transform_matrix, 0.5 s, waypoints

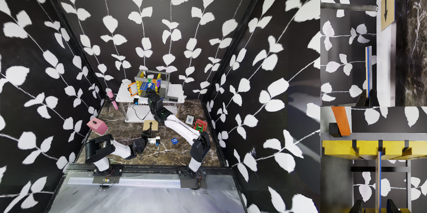R 429 24 408, 95 31 -1, 1 0 100, 32. L 273 16 129, 93 -34 -13, -14 -1 -99, 3. Camera -125 -57 908, 64 0 -77, 2 -100 2
right matrix: -0.309 0.007 0.951 0.429 0.951 -0.004 0.309 0.024 0.006 1.000 -0.005 0.408; gripper: 0.032
left matrix: -0.340 -0.140 0.930 0.273 -0.939 -0.007 -0.344 0.016 0.055 -0.990 -0.130 0.129; gripper: 0.003

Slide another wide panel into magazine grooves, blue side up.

right matrix: -0.314 0.000 0.949 0.426 0.949 -0.004 0.314 0.020 0.003 1.000 0.002 0.414
left matrix: -0.340 -0.141 0.930 0.271 -0.939 -0.009 -0.344 0.017 0.056 -0.990 -0.129 0.129; gripper: 0.000
